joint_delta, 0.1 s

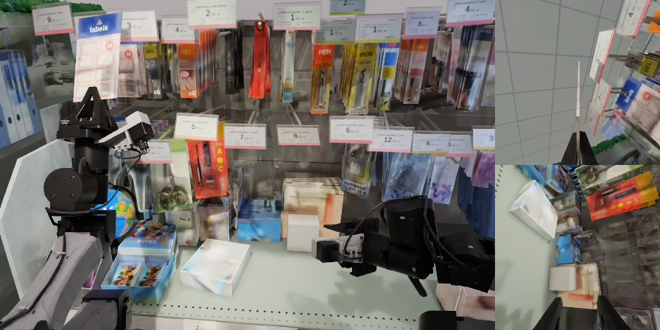R joints 70 21 25 -20 26 -69, 142 -113 238, 69 68 -26, 35 0 94, 36. L joints 6 19 26 56 0 74, 122 328 519, 46 5 88, 88 -18 -45, 2. Camera -484 -8 642, 92 9 -38, 10 -99 0

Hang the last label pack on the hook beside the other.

R500500500500500500501 L536526524455499503498
